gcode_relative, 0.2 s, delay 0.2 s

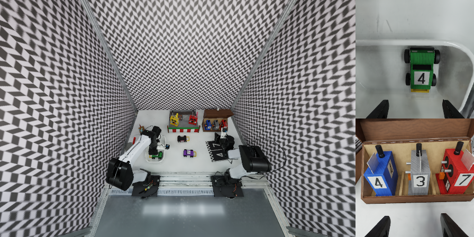R 367 -316 83, 94 0 -34, 0 -100 -1, 57. L 198 245 110, 1 1 -100, -100 2 -1, 63. Camera -112 59 896, 63 1 -77, 0 -100 -1

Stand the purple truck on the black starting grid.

T1 G91 G1 X0.0 Y0.0 Z0.0 A0.0 B0.0 C0.0 S56.2
T2 G91 G1 X-0.2 Y-0.6 Z-0.4 A0.0 B0.0 C0.0 S63.7
